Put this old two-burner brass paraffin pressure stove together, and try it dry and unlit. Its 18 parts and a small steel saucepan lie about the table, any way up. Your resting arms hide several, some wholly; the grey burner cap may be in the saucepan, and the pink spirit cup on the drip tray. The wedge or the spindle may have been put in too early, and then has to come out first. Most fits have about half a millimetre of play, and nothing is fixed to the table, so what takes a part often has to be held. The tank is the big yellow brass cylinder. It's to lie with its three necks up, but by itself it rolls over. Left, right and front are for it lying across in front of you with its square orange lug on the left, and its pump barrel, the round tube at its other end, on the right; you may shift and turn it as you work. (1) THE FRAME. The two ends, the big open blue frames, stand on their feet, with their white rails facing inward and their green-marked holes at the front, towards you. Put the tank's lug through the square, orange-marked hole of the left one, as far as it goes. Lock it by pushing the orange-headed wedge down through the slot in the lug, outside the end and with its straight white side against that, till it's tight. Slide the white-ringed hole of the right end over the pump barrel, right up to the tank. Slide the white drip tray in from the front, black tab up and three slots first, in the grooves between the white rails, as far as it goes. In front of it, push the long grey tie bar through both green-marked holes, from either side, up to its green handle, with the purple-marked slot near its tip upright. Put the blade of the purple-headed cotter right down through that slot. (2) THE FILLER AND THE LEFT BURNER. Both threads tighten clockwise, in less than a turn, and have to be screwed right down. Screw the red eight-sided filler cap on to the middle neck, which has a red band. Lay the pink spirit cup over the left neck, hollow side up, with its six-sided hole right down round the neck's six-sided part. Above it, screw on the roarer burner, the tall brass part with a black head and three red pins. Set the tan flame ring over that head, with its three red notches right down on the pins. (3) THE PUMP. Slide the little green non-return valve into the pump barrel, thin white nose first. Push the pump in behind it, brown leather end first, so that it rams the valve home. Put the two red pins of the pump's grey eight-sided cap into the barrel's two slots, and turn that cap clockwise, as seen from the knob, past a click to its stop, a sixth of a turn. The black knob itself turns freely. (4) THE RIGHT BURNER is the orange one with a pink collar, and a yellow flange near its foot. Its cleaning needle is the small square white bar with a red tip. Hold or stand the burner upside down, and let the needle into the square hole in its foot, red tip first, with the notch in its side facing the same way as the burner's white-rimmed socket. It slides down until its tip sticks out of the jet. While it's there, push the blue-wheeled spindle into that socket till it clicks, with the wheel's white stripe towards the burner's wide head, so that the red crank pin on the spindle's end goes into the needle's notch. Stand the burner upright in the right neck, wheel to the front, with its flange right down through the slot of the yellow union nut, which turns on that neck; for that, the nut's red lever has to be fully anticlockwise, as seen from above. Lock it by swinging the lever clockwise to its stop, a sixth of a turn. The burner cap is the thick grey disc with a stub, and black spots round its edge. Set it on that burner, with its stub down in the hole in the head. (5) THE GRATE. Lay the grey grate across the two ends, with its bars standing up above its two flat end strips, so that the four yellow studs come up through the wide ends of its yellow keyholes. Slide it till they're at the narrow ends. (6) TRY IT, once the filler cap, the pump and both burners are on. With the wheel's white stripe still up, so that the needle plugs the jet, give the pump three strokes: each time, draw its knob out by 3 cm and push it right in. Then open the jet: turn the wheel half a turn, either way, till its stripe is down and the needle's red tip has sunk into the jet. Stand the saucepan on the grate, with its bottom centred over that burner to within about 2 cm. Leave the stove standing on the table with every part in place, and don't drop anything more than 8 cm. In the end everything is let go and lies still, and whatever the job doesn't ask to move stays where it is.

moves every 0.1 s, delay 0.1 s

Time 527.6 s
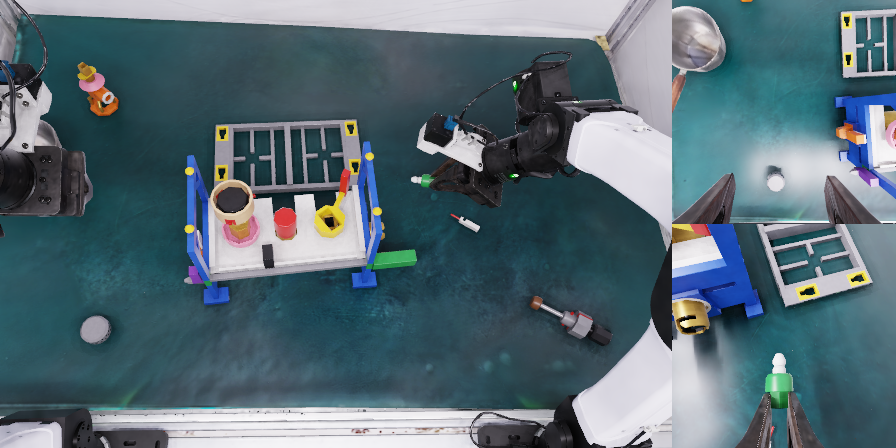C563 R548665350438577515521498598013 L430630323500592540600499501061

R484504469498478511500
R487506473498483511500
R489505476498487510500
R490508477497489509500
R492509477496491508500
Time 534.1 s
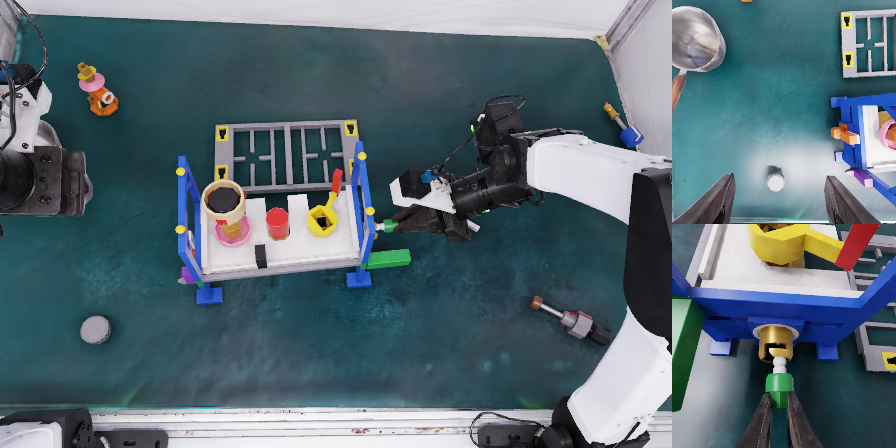C563 R534672335423563492489498599013 L430630323500592540600499501061

R496505498
R496505498
R496504498
R496504498
R497504499
R498503500
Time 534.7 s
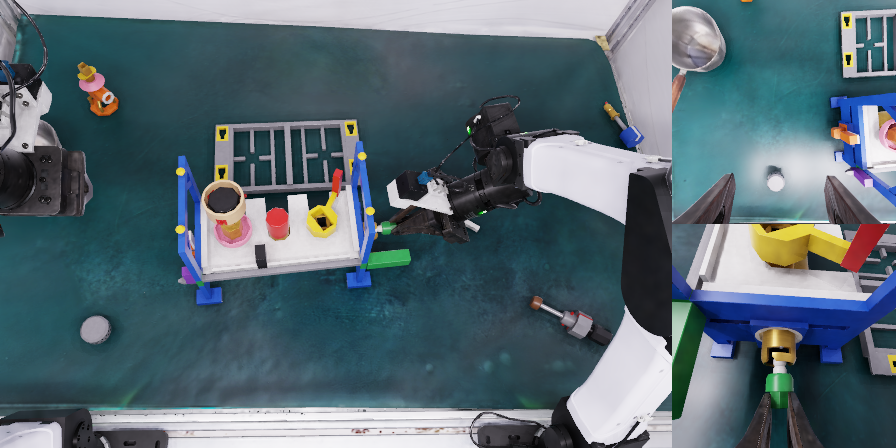C563 R533672335423563491488500599013 L430630323500592540600499501061

hold
hold
hold
hold
hold
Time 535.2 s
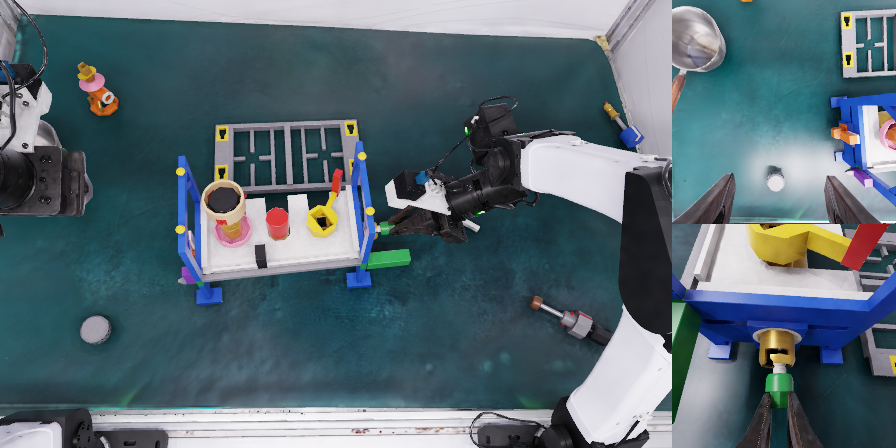C563 R532673335423563491488500599013 L430630323500592540600499501061

R499500499500499500500
R497500499
R496500498
R496500499
R495500500
R495500500
R494500499
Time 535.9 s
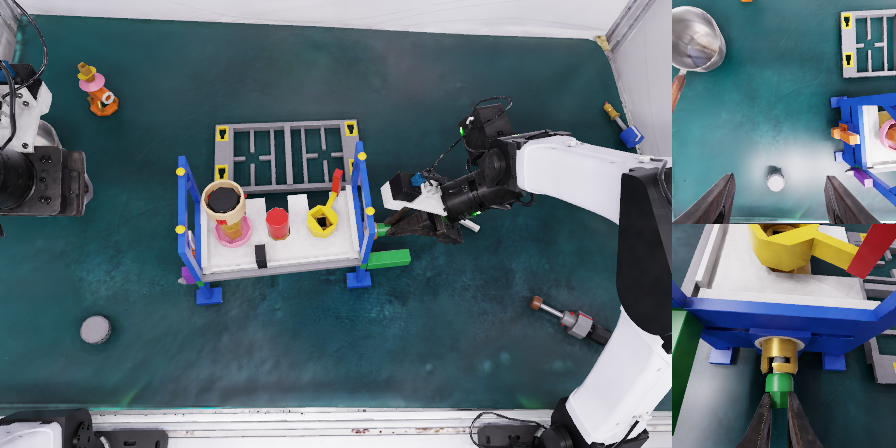C563 R531673334423563490487500599013 L430630323500592540600499501061

R493500499
R492500499
R489500498
R492501499
R498500500
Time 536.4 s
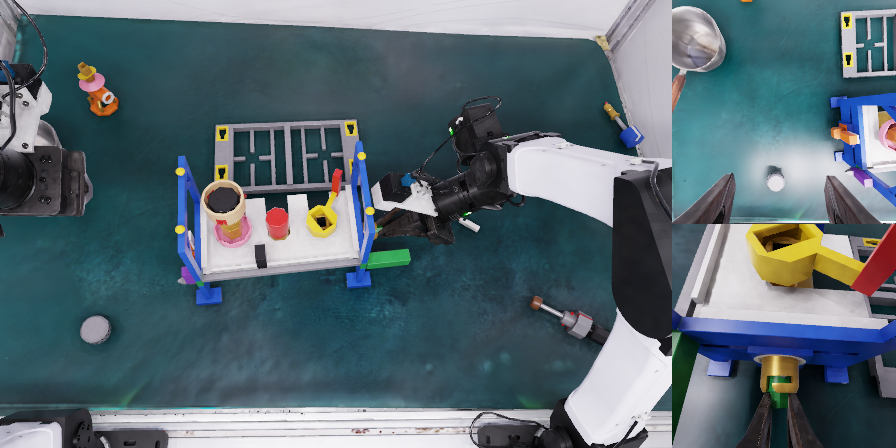C563 R528673334423563490487501599013 L430630323500592540600499501061

hold
hold
hold
hold
hold
hold
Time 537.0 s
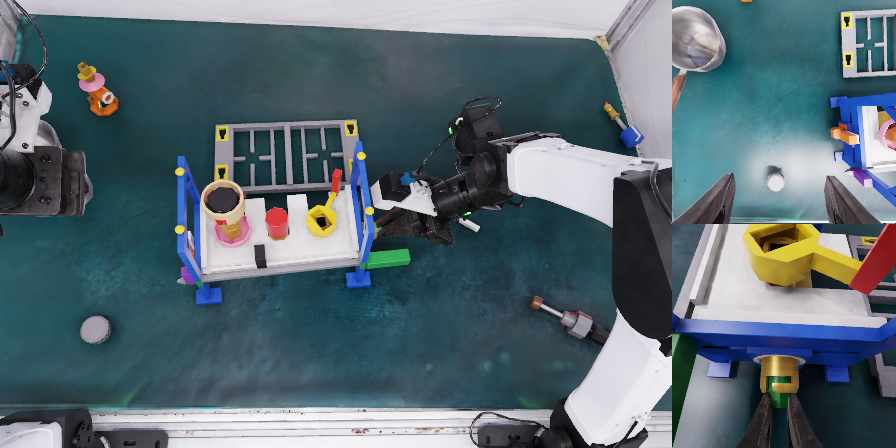C563 R528673334423563490488501599013 L430630323500592540600499501061

hold
hold
hold
hold
R500500500499500500500
R500500500499500500525
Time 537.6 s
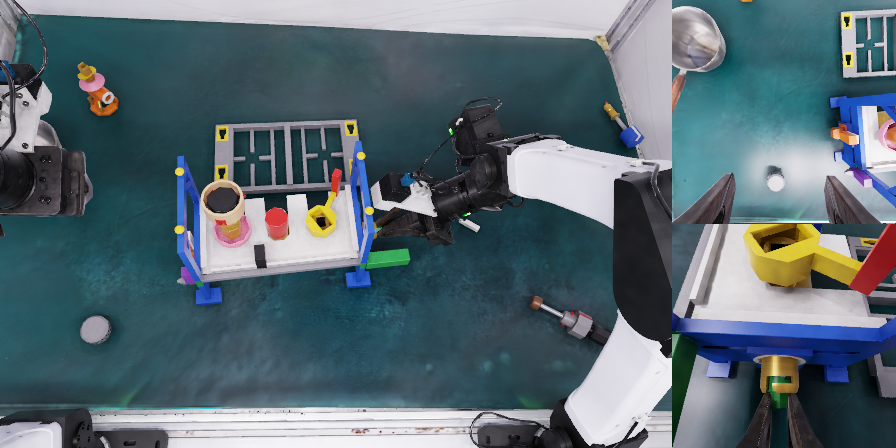C563 R528673334423563490488500599013 L430630323500592540600499501061

R500500500499500500525
R500499501499500500517
R502498503
R502498504
R502498504
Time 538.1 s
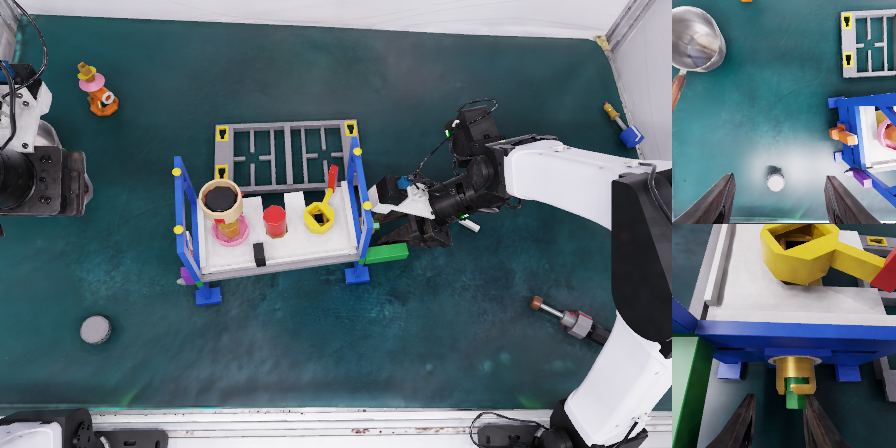C563 R527673333424564489487501599037 L430630323500592540600499501061

R506495505
R509491505
R519483505
R527478502
R522481497
R512486493
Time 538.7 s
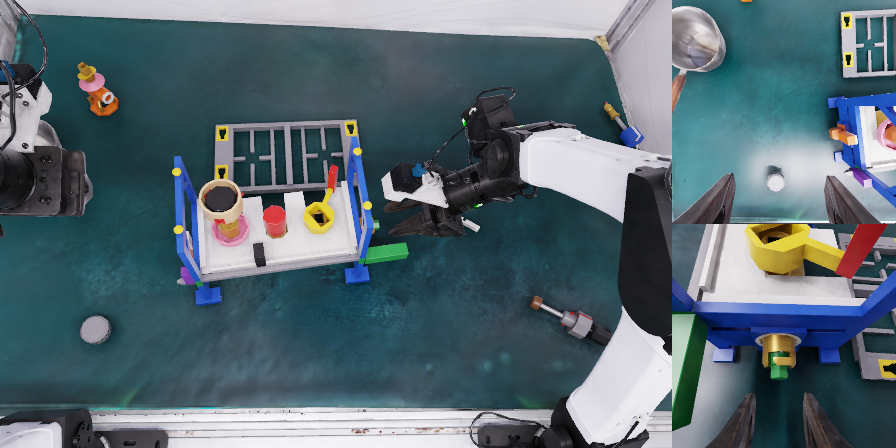C563 R533670337424564492489500599037 L430630323500592540600499501061

R503490489498498501500
R499490491
R498490493
R498490494
R498490495
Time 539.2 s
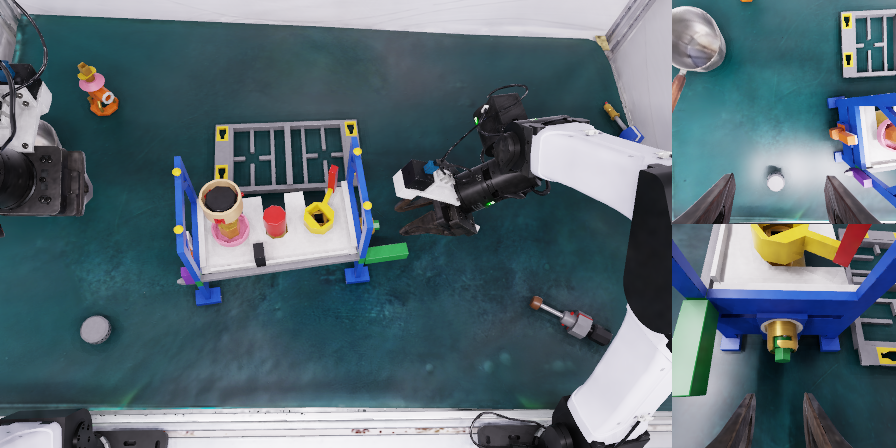C563 R535669336424565491489501599037 L430630323500592540600499501061

R498493496
R499497497
hold
hold
hold
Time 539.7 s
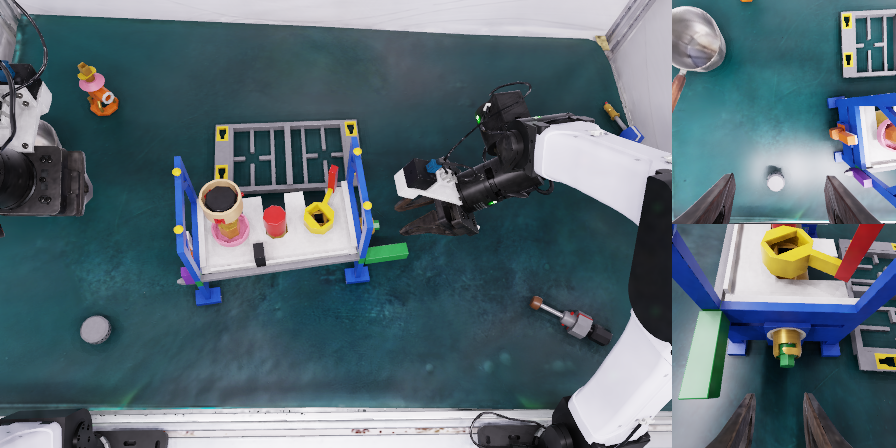C563 R535667335423564490488501599037 L430630323500592540600499501061

hold
R515501501500504497511
R530501501501507494511
R543502501502510492506
R540504501502509491500
R540506498501508490500
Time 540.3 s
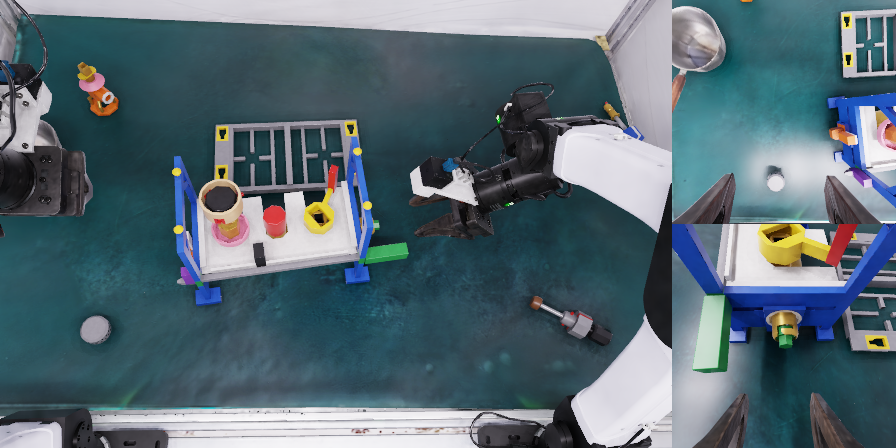C563 R542665336424565496495499600047 L430630323500592540600499501061

R542509495500508488500
R548509492500510487500
R541508494500508488500
R540508491499508488500
R541510488498508488500
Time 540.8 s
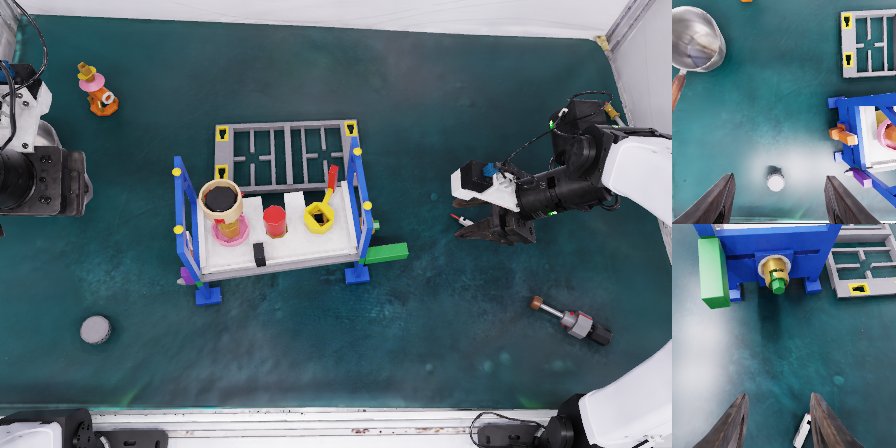C563 R556665335431572507506497600047 L430630323500592540600499501061

R548511483497510487500
R540509487498508488500
R538509484497508488500
R539510481496508487500
R545510476495510487500
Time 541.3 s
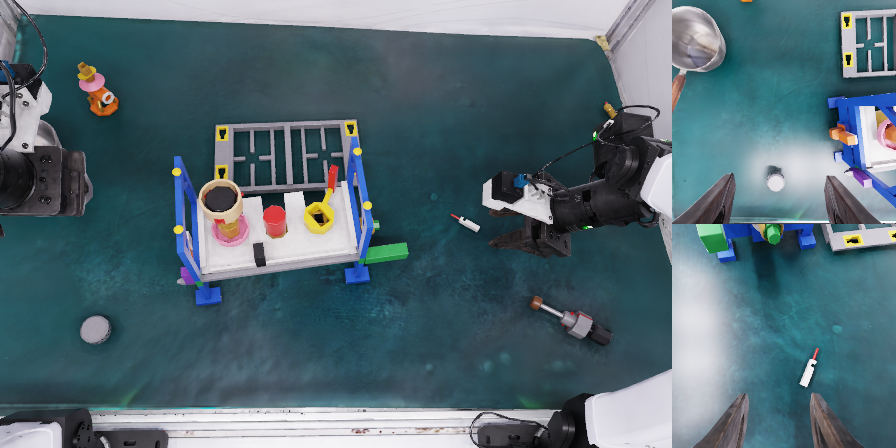C563 R570665331440579514516495599047 L430630323500592540600499501061

R538509481496508488500
R535510477495507488500
R535511473494508488500
R540511467493510487500
R534509473494508489500
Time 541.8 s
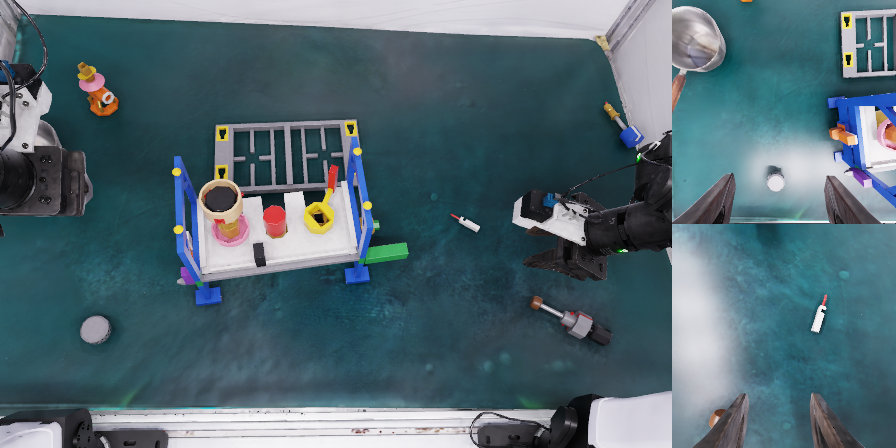C563 R583666324451585519528495596047 L430630323500592540600499501061

R531509471493507489500
R531511467492508489500
R533512462491509489500
R529510467492508490500
R523509470491506491500
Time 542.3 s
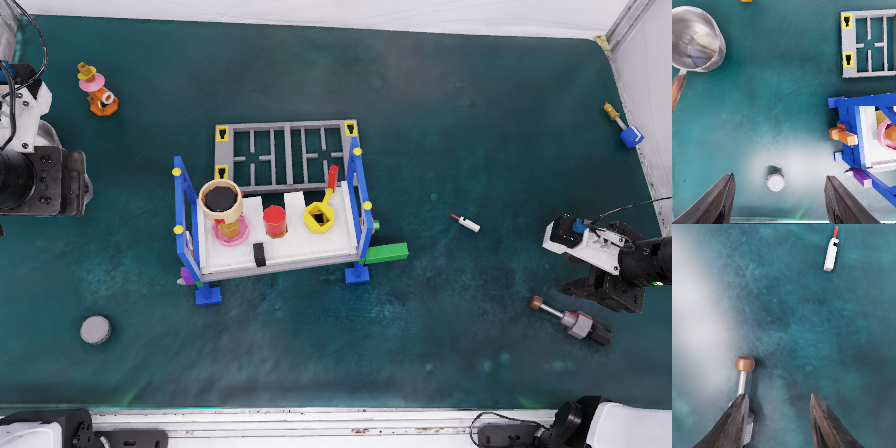C563 R595667314463590521539494592047 L430630323500592540600499501061

R518510471491505492500
R516509472491505493500
R515509473492505494500
R513508477492504494500
R511508480493503495500
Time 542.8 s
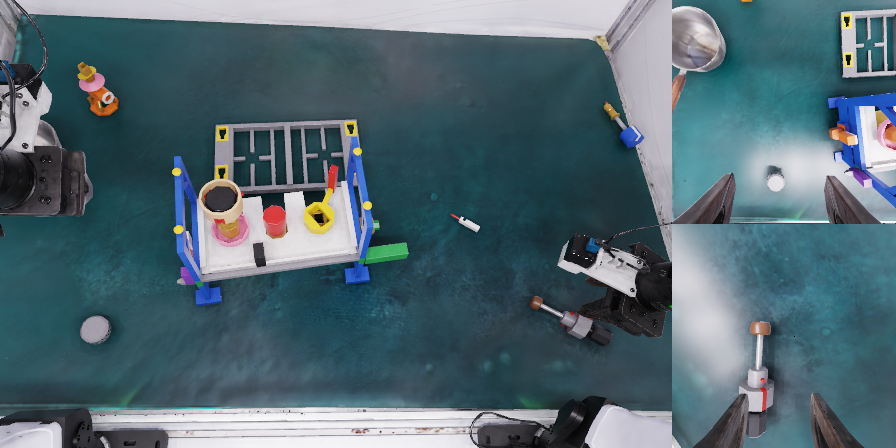C563 R601668307471594520545495589047 L430630323500592540600499501061

R510507482493502496500
R510507482493503496500
R509507482493503496500
R508507482494503496500
R507506485494502497500
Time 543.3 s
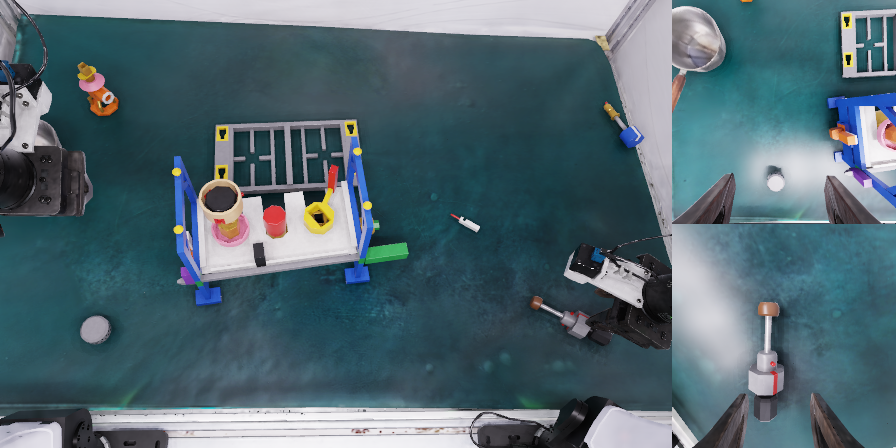C563 R603669303475595518548496588047 L430630323500592540600499501061

R506506488494501498500
R504506490495501498500
R504506491495501498500
R504506491495501499500
R504506491495501499500
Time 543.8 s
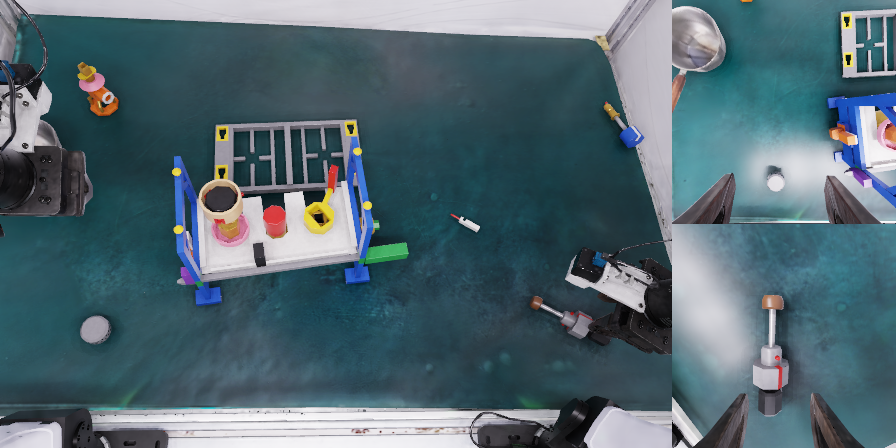C563 R604669302476596517548496588047 L430630323500592540600499501061

R503505492496501499500
R501505494496500500500
R500503496
R500502499
hold
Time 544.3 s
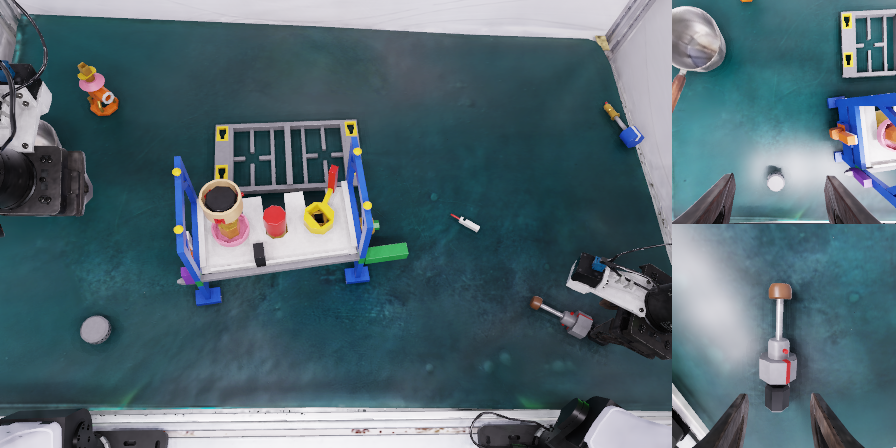C563 R605670300477596513549499587047 L430630323500592540600499501061

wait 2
R498507502
R496513503
R496516504
R498515507
R500512509503501497500
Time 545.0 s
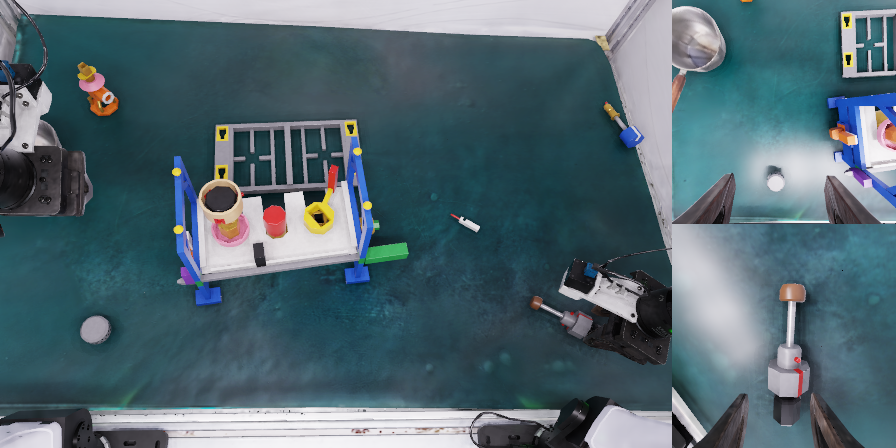C563 R603674298475596511548503588047 L430630323500592540600499501061

R500511509503501497500
R500509509503501498500
R501509509503501498500
R500510508
R500508507
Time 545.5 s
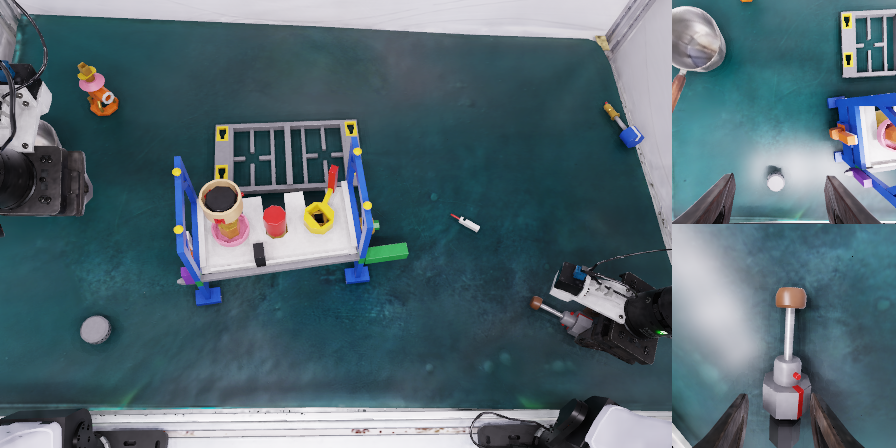C563 R602678299476596511548501588047 L430630323500592540600499501061

R501505507502501498500
R501504507503501498500
R501503506
R501502506
R501501506
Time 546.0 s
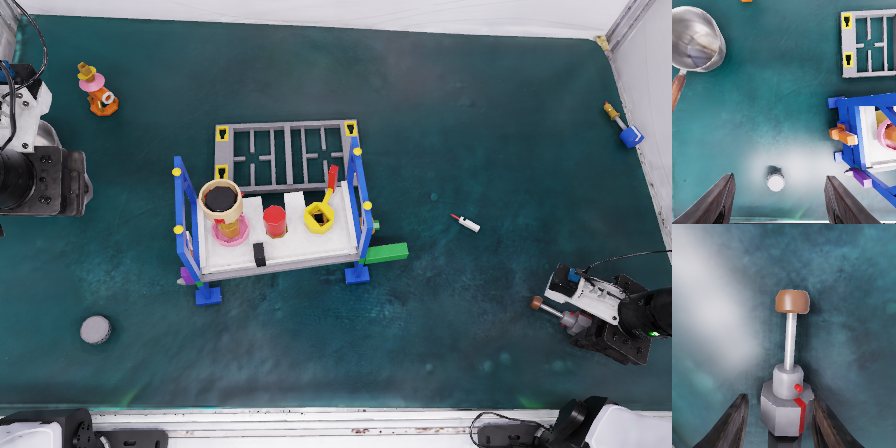C563 R602680299477597512548501588047 L430630323500592540600499501061

R501500506
R501500505
R501500504501501500494
R501500503501500500494
R500500502
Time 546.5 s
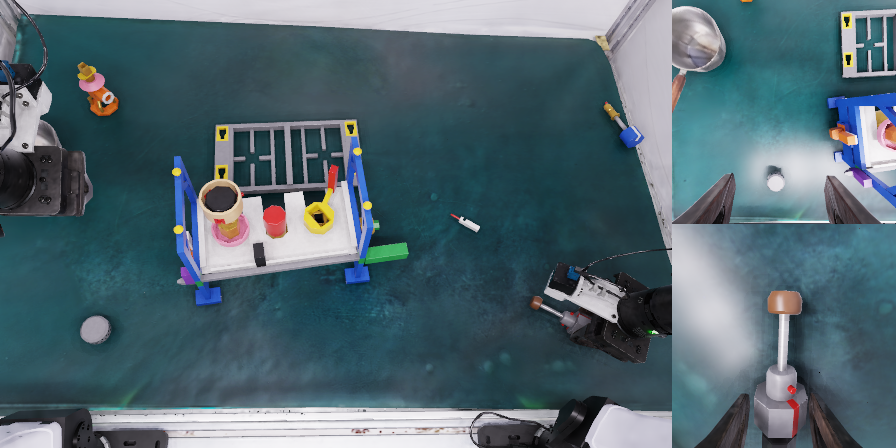C563 R602680300478597513549499587044 L430630323500592540600499501061

hold
hold
hold
R500500501500500500460
R500499501500500500460
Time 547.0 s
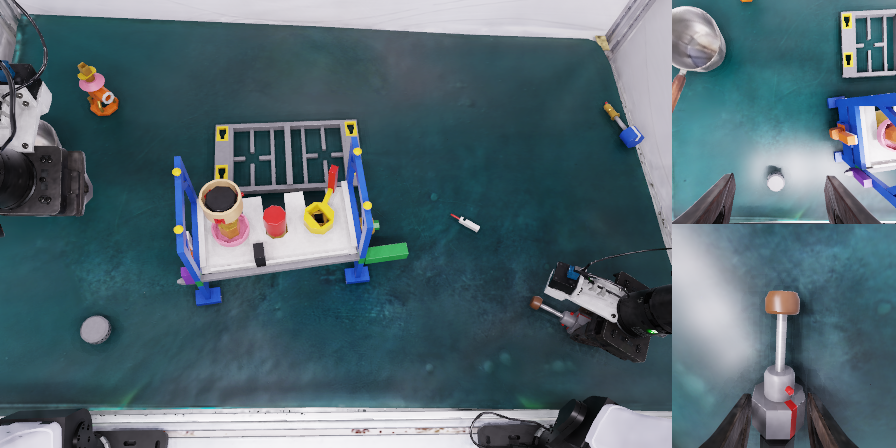C563 R602680301478597513549499587038 L430630323500592540600499501061

R500499501500500500466
R500499501500500500466
R500499501500500500466
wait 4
R498488505
R496477509
R489474519
R482477526
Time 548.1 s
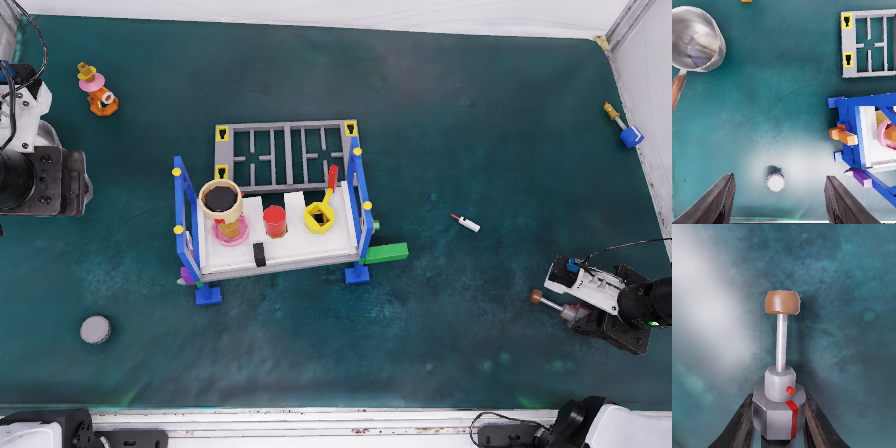C563 R602677304478597513547498588035 L430630323500592540600499501061

R476482529
R483489520498504500490
R482494519498506500490
R478495520498506500490
R474495526499504500490
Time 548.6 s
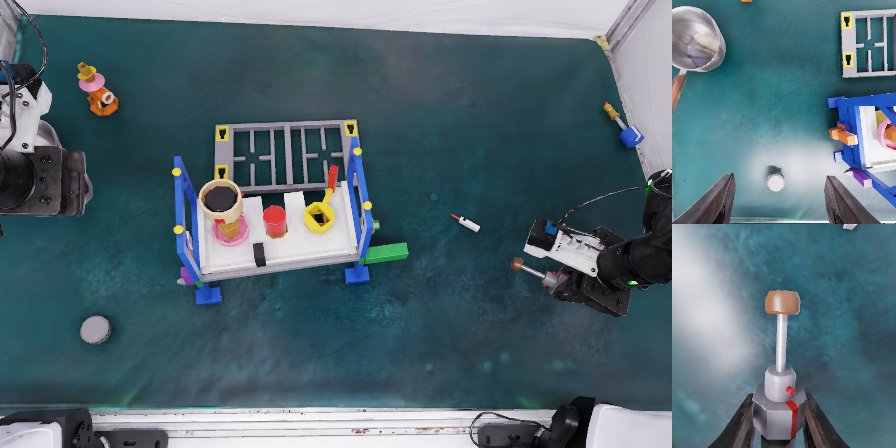C563 R593672313478597512545499589035 L430630323500592540600499501061

R482495525501505499490
R486501521502505499490
R488505517502505499490
R488508516502504499490
R490507515503503498490
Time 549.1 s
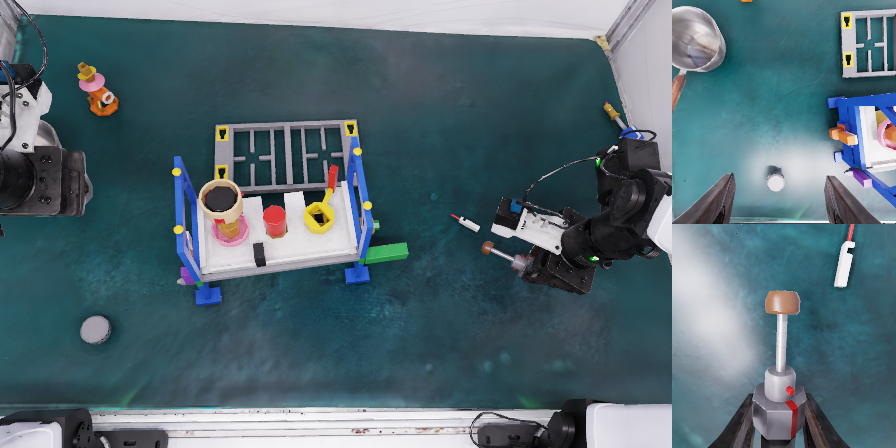C563 R583672320477597510546502589035 L430630323500592540600499501061

R494506514503503498490
R496505512503503498490
R497505510503503499490
R497505510503502499490
R496505509503501499490
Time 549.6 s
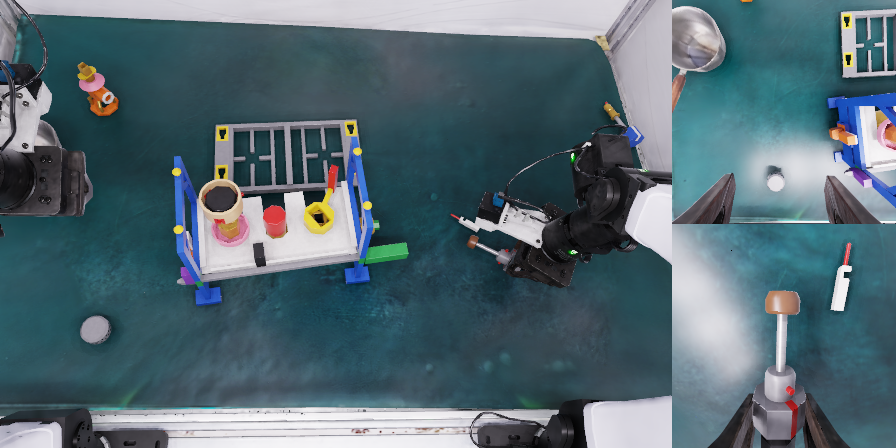C563 R579675323477597511548502588035 L430630323500592540600499501061

R496506508
R498505507
R500503505502501499490
R502502504
R502501503
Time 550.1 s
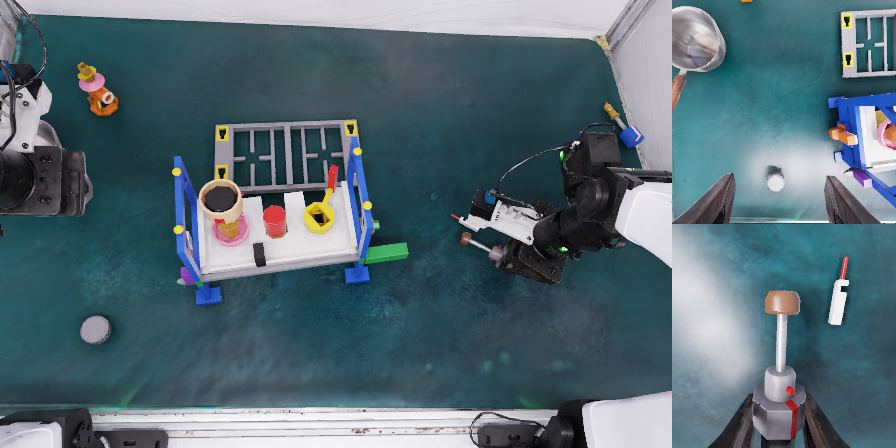C563 R577676324477597511548501588035 L430630323500592540600499501061

R502501503
R502501503
R502502502
R502502501
R501502500
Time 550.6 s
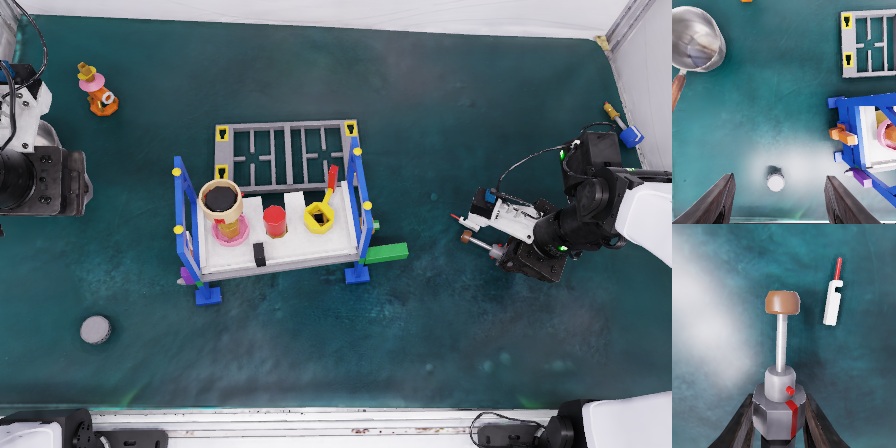C563 R577676325478597513549500587035 L430630323500592540600499501061

R501501499
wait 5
R501503499
R501506499499501499490
R501509499
R501507501
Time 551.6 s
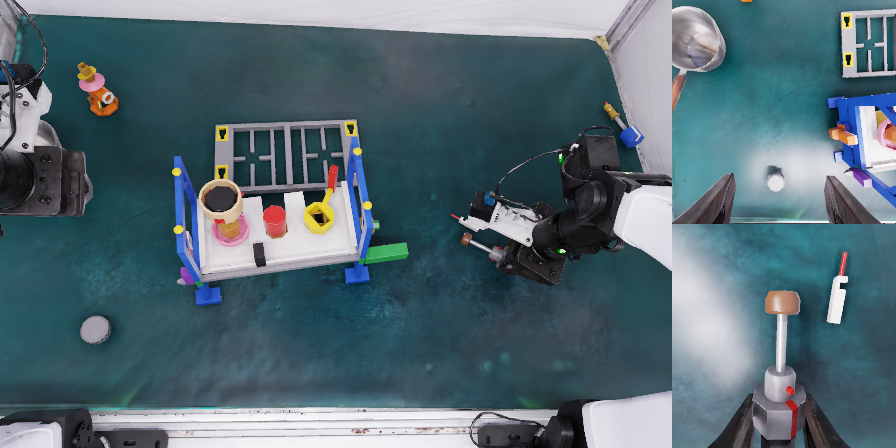C563 R578677324478597512549500587035 L430630323500592540600499501061

R501507501
R501507501
R501507500
R501507500
R501504501
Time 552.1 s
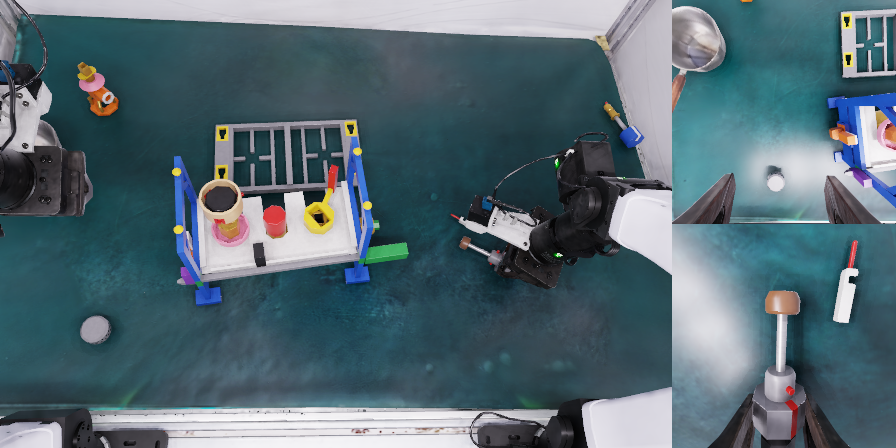C563 R578680324479597512549500587035 L430630323500592540600499501061

R501502502
R501502501
R501502501
R501502501
R501502501
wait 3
